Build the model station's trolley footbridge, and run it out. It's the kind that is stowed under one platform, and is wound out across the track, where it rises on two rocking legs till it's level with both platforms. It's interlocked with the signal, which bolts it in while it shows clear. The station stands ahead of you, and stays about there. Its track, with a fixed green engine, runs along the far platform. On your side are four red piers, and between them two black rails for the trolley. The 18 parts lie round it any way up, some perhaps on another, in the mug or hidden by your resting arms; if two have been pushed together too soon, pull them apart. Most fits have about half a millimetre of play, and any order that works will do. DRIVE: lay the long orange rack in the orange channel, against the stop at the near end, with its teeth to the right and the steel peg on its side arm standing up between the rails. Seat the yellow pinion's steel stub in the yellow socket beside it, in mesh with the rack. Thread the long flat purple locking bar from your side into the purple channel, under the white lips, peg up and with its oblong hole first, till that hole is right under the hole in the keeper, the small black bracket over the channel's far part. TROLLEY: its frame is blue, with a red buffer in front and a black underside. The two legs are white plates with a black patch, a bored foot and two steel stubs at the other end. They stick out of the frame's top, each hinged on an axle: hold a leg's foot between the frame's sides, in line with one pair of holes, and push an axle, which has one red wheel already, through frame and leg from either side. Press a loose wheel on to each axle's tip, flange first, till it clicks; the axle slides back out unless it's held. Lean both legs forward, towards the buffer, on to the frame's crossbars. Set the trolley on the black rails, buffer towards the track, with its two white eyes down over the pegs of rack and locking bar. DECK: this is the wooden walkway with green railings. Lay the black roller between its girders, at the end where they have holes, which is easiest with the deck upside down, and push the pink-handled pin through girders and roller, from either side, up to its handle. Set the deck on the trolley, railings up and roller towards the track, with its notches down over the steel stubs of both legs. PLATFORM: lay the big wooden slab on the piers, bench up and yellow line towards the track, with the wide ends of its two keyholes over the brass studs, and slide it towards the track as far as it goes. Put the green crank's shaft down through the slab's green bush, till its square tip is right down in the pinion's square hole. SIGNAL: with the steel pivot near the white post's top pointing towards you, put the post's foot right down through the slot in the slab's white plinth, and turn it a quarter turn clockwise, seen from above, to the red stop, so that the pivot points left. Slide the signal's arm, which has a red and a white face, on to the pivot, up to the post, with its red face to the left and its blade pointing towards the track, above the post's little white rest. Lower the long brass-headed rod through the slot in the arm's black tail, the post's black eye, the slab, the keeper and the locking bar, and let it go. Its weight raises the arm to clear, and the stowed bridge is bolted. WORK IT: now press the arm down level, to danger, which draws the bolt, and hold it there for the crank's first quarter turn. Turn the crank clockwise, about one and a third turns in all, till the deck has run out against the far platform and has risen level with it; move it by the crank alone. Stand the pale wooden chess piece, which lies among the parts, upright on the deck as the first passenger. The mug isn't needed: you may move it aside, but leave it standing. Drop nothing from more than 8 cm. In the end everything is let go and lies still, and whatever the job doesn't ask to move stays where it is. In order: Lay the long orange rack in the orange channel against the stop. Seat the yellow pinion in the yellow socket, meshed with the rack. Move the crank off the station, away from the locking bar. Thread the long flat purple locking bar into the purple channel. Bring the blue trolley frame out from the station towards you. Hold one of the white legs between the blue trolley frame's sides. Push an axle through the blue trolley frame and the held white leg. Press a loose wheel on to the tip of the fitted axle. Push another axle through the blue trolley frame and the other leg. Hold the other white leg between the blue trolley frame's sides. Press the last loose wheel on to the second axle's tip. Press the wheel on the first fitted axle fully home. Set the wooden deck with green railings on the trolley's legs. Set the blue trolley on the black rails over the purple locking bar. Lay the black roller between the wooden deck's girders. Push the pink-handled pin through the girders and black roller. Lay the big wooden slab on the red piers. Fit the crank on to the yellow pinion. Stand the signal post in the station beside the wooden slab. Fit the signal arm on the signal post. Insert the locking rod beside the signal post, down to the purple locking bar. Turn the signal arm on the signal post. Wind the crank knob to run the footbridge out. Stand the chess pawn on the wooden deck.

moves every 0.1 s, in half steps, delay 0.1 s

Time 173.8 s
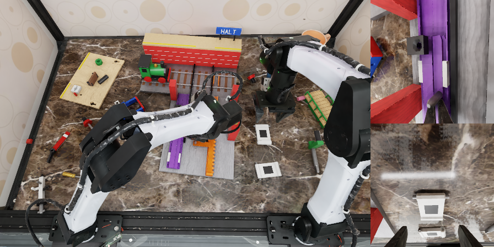C564 R563661330499596471600500497061 L492667330457581539585551488004

L498496504
L498496504
L498496504
L498496504
L498498504
L497498503
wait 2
